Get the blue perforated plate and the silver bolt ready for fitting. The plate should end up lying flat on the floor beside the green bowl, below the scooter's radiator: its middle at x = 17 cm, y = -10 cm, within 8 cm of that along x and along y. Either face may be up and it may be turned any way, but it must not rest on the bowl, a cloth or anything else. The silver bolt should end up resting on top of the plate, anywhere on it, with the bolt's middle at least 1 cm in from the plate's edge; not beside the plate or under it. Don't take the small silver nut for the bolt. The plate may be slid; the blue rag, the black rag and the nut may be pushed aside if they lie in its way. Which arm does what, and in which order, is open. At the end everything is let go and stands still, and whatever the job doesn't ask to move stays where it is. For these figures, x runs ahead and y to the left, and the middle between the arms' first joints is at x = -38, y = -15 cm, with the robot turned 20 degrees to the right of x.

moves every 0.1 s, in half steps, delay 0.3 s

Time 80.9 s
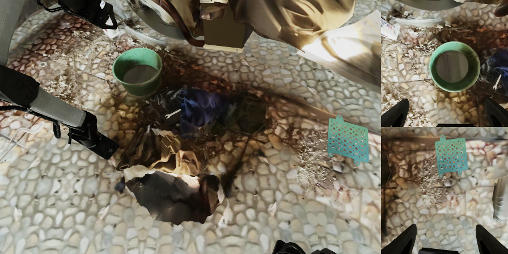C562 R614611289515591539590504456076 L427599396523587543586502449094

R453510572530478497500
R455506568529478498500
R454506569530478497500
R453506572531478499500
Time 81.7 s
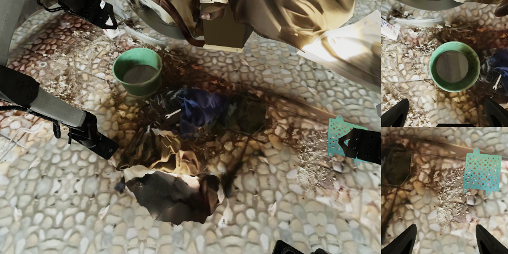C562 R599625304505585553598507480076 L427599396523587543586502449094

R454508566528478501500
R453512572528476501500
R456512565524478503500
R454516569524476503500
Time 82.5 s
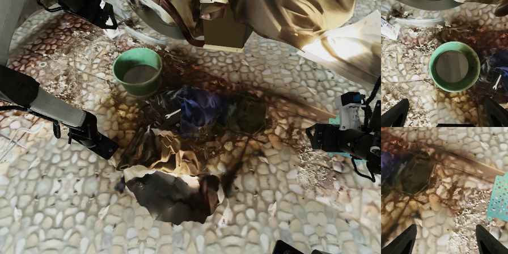C562 R586634319493576564600508501076 L427599396523587543586502449094

R452510561525474500500
R448514563525472500500
R446512567527470499500
R450508562525472500500
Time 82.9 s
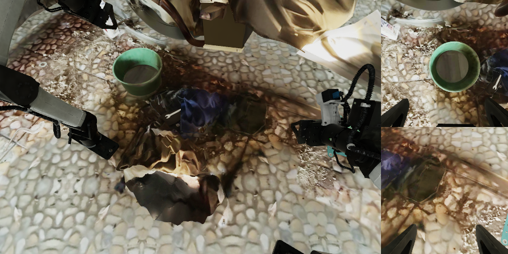C562 R579640327485572567599509512076 L427599396523587543586502449094

R445514562525470500500
R443514566527468499500
R444514563527468499500
R441516567525468500500
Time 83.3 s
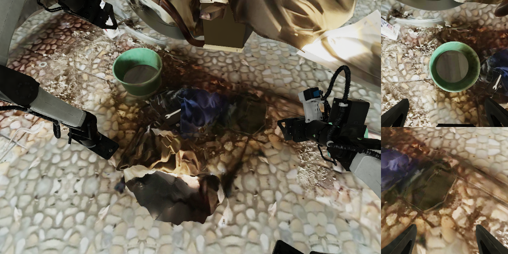C562 R572646335478569569597508523076 L427599396523587543586502449094

R441510571528468501500
R441504574530468501500
R441496583530474501500
R441486592528480501500
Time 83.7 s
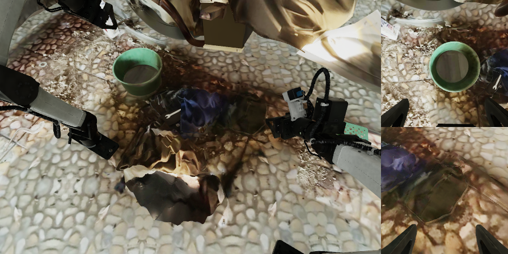C562 R565654341470566569594507534076 L427599396523587543586502449094

R446478587526484502500
R447486586523486501500
R451498584519488501500
R455502580517490502500
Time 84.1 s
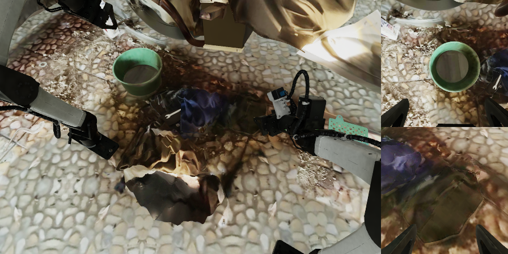C562 R558662350463563568590506544076 L427599396523587543586502449094

R452508579514492501500
R452508579514494501500
R457504579514494501500
R457508579514496501500
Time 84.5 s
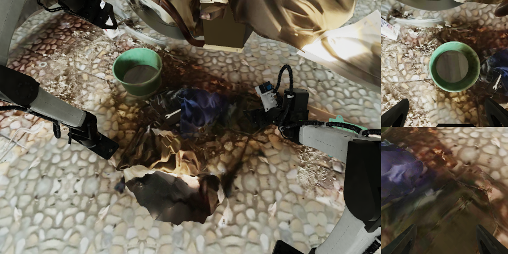C562 R551666360459561568587505548076 L427599396523587543586502449094

R458514581513496502500
R463510573513498502500
R469518556511498503500
R479524541508500502500
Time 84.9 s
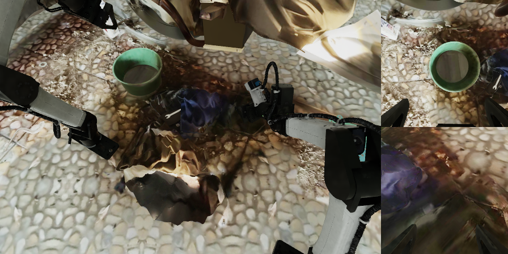C562 R544671369457560567585504552076 L427599396523587543586502449094

R486524533508502502500
R490528524506502503500
R495532507
R499536498
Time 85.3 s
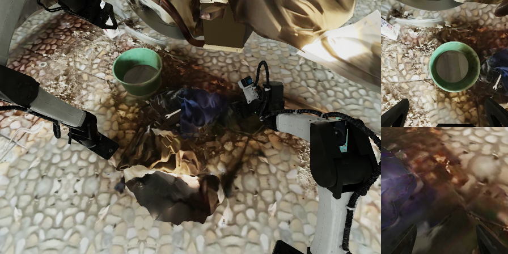C562 R541676375456559568585502553076 L427599396523587543586502449094

R506534485 L487526493500492500460
R513536474 L475552484497484499460
R518536467 L467568477497480499460
R519534460491500500500 L461558483505474497478
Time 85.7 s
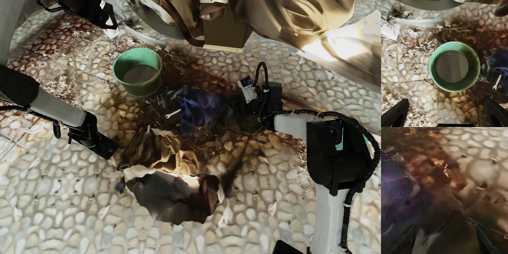C562 R540677377456556570585500553076 L427600396523588543586502449085

R523536451487500501500 L461554487510472497489
R527536446482500501500 L461554492510472497500
R532536441482500501500 L462556494510470497500
R533536436482502501500 L460558495510470497500
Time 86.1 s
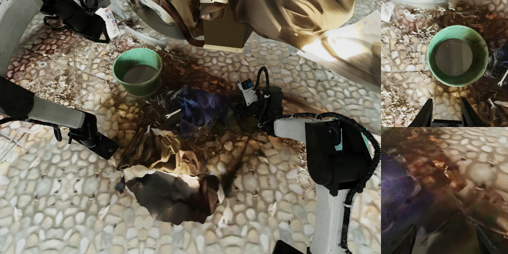C562 R541677376455551574585498553076 L422613390518591538590501456035

R535536435482502501500 L462558494510472497500
R534538433482508501500 L462558494508470498500
R532538434482512501500 L462558494508470498500
R532538434480516502500 L462558494508472498500
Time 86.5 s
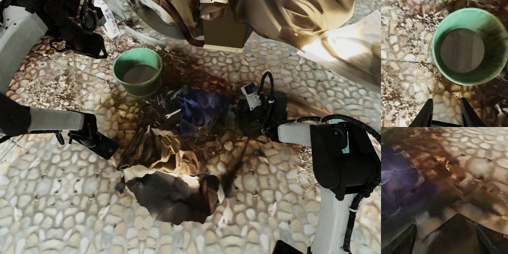C562 R543676371455551574585498553076 L417625386513591539594500467034

R532538434480522502500 L459560493508472498500
R532536434480528502500 L459560493509472500500
R530538435479532503500 L462560494509472500500
R527538437479534503500 L462562494509472500500
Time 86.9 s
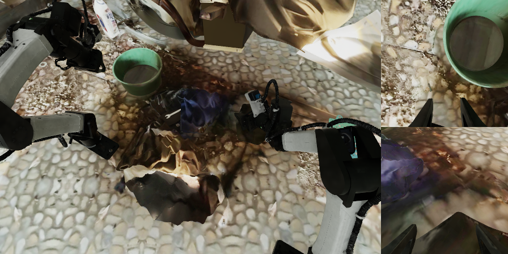C562 R546676364457550575586497551076 L411638383508592539598500480034

R522538437480536502500 L460562495509472500500
R519538435480536502500 L460562495507472501500
R517538436481536503500 L460562495507472501500
R516538438481536503500 L460562495507472501500
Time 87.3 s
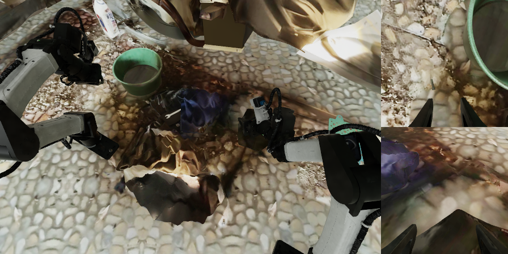C562 R549676357466550580591498540076 L405650379503592539600500493034

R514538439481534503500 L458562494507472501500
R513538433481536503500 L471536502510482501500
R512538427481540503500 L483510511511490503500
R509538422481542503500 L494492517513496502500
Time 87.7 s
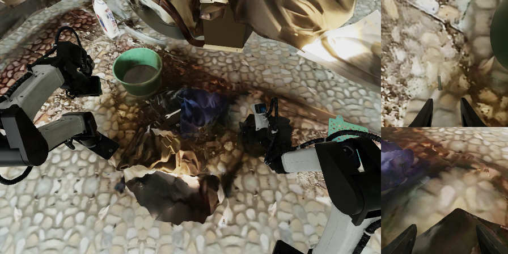C562 R550676351478549584596498527076 L399663375498593537600500506034

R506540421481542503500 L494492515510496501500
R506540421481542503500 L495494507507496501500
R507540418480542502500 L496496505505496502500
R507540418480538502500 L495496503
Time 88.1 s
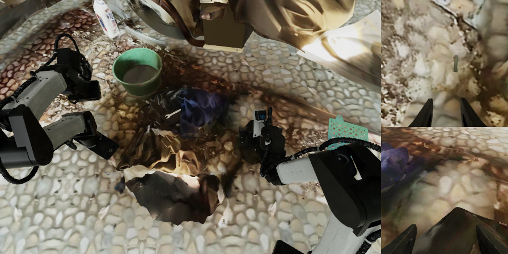C562 R549676344491549587599499511076 L397666375496592538599500511034

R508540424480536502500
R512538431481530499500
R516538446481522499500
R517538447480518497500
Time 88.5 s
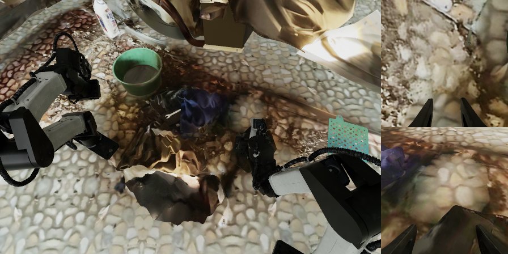C562 R547675337504549587600501495076 L397666376495591540599500512034

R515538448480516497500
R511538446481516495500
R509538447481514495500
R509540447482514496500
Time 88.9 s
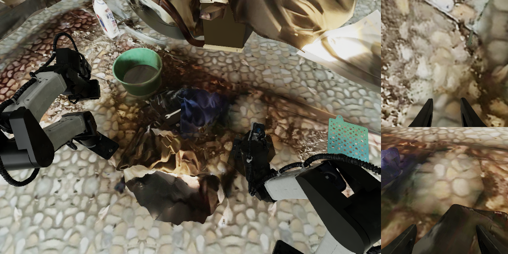C562 R546675333511549587599503486076 L396666376494591540599501513034

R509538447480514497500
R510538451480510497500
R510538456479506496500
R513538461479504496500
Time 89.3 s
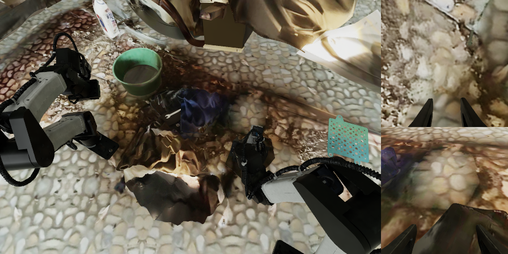C562 R546675330517548586598503479076 L396666376494591540599501513034

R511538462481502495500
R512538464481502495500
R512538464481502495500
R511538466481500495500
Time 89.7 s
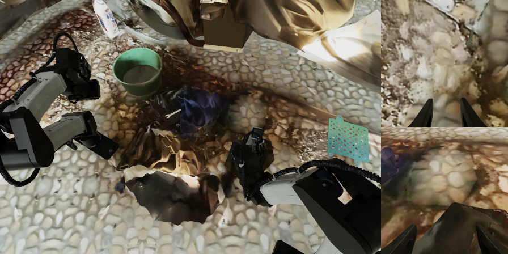C562 R545675329519549585597504477076 L396666376494591540599501513034

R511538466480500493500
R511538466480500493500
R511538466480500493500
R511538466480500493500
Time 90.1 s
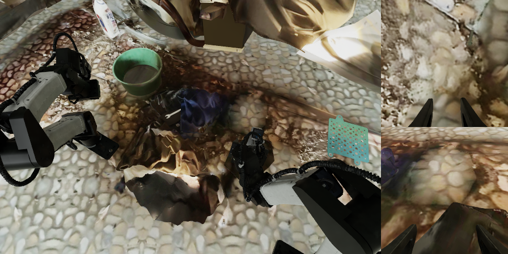C562 R545675329519549585597504476076 L396666376494591540599501513034

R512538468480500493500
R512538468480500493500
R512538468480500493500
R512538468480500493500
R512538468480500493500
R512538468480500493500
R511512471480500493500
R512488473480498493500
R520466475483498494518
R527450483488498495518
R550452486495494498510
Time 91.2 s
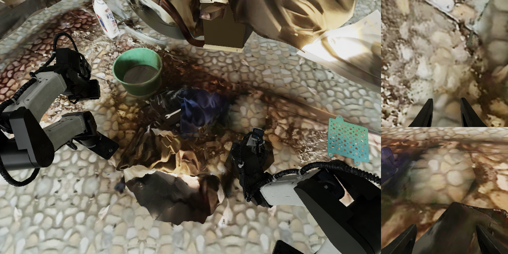C562 R546675328520551584597503475076 L396666376494591540599501513034

R574464489497490499500
R572480490498490497500
R563484495500484496500
R558474502508480498500
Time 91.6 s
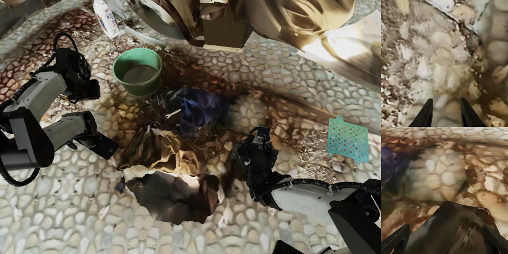C562 R550669324519556581597501476093 L396666376494591540599501513034

R542468509512482500500
R541458516517482502500
R539454522520478503500
R557452516522478502500
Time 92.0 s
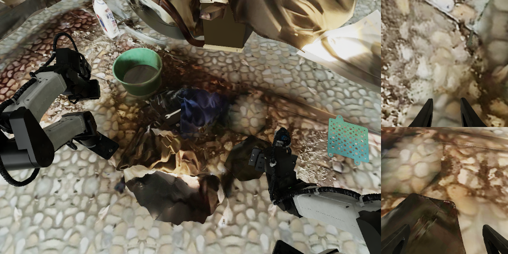C562 R565672319519561577597498478093 L396666376494591540599501513034

R561452514521478500500
R551452518522474499500
R547450519521474497500
R548452517521474497500
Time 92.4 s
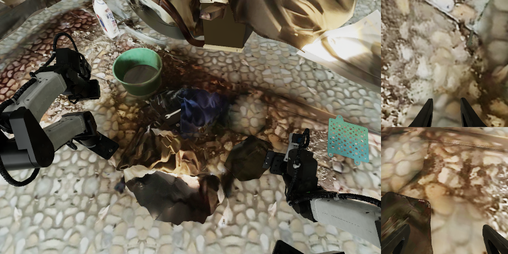C562 R575673317515562577598501481093 L396666376494591540599501513034

R548450517522472495500
R551452513522472495500 L504500511506508499500
R551454513522472495500 L509500525511514499500
R555454513521472493500 L512500534515520498500
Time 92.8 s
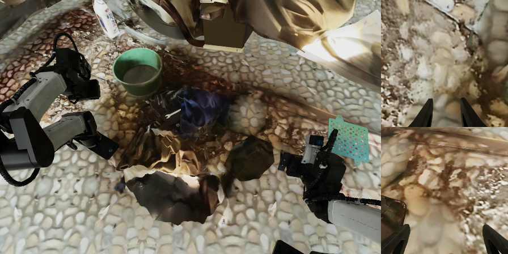C562 R586672315510562578599504485093 L396666376494591540599501513034

R556456515521470493500 L517500543519526497500
R563458515518470492500 L519498547520530496500
R569462517517470493500 L521498550520532496500
R571466513514468492500 L524498551520532496500
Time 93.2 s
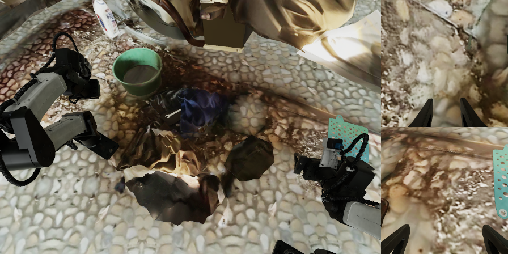C562 R597671313505559580599506489093 L396666378495590544600501510034

R573470508512468493500 L525496550520532496500
R548474508512470493500 L521494541519526497500
R548480508510472494500 L520494539519526497500
R555488508510472497500 L520496539519526497500
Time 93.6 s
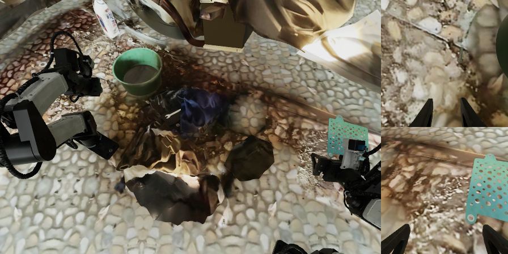C562 R611668313500556583600507495094 L397666383501586551600500499034

R558486509509478495500 L519496535516524496500
R565490514510480494500 L521494538516526496500
R562496516511480496500 L522492540518526495500
R557498516511482499500 L521494534516524496500
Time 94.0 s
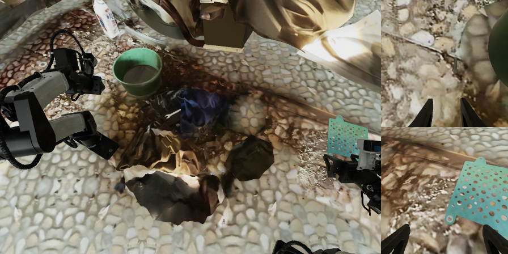C562 R621668312494555583600508502094 L398666388506583555600500490034

R563500515511484499500 L521492538520526496500
R563498518512484498500 L521492538520526496500
R555498517511486496500 L521494534516524496500
R548498517510488497500 L521492534519524497500
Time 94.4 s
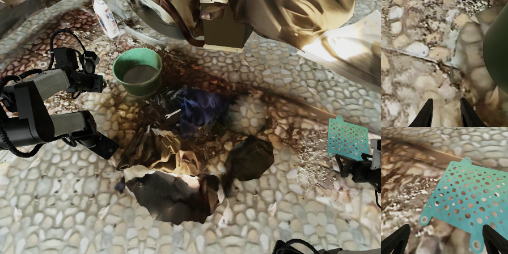C562 R631670313490554583599509506094 L400667392511580559598499482034

R539496517509488500500 L521490534519524497500
R539496522509488500500 L520492532518522495500
R537494516509490500500 L519494526514520497500
R527494515508492498500 L518492520511516496500
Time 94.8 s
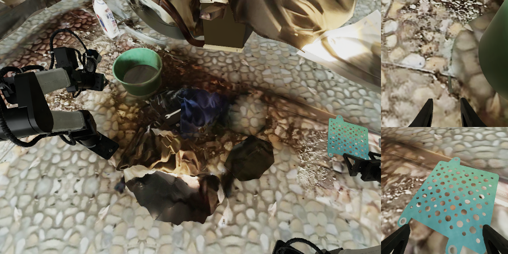C562 R639672316488553584599509509094 L401667395516577562597500475034

R522494515508492498500 L515492515510514497500
R520494516508492498500 L515494510507512496500
R520494519508492498500 L514496508505510497500
R520492519509492500500 L513496507505510497500
